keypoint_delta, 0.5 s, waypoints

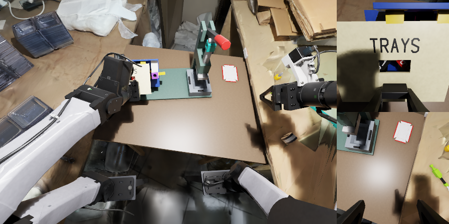R 333 371 227, -11 85 51, 98 0 22, 77. L -141 462 305, -2 75 66, 100 -2 5, 34. Camera 599, 1 91 41, 100 -1 0

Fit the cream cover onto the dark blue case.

R501500501501499498492501499 L498495506466503494534501498
